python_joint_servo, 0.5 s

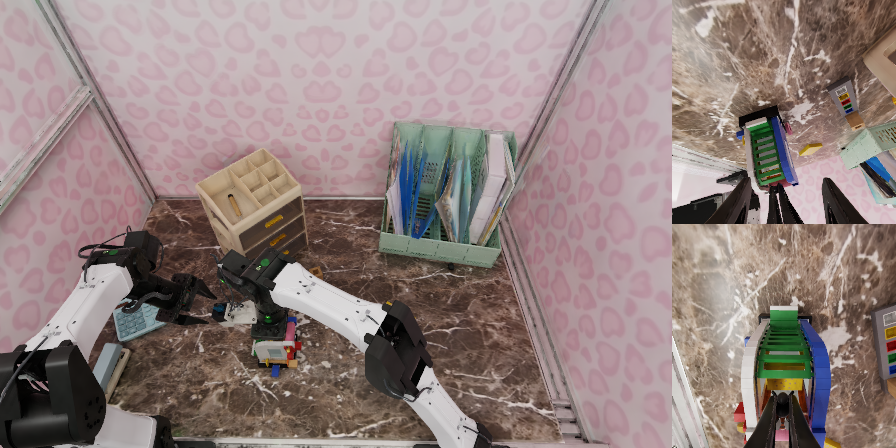R joints 60 130 126 -81 -3 -30, 229 95 140, 0 10 -99, 100 -1 0, 12. L joints 8 85 65 -67 33 -68, 271 246 153, 11 -54 -84, 95 -20 25, 53. Camera -103 -57 912, 63 2 -77, 1 -100 -1
right.servo_j([1.042, 2.266, 2.206, -1.421, -0.046, -0.524])
right.gripper.move(0.012)
left.servo_j([0.135, 1.492, 1.138, -1.162, 0.581, -1.179])
left.gripper.move(0.053)

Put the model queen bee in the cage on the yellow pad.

right.servo_j([1.034, 2.241, 2.159, -1.376, -0.054, -0.541])
right.gripper.move(0.010)
